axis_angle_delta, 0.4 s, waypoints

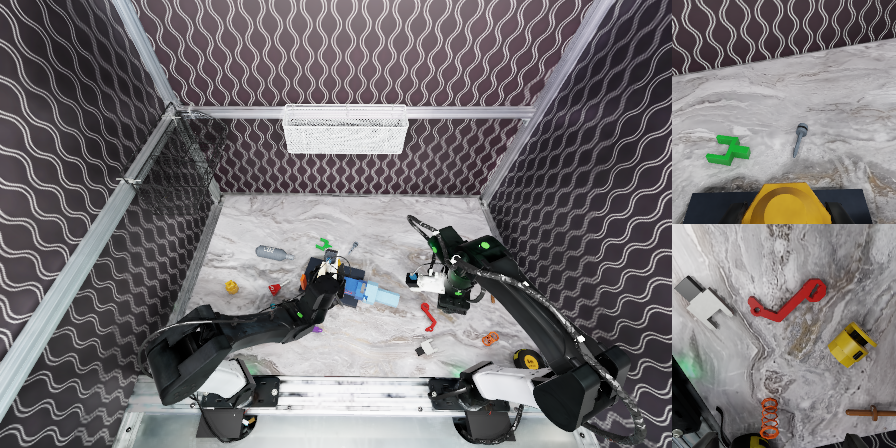R 196 -244 188, 5 -11 -99, 96 -26 8, 58. L 312 57 157, 92 -25 -31, -27 -96 0, 38. Camera -104 45 890, 62 1 -79, 1 -100 0

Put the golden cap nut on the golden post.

right position: 0.0 0.0 0.0; gripper: 6.0
left position: -0.1 0.0 -1.0; rotation: -0.47 -0.23 -0.85 0.6; gripper: 0.0
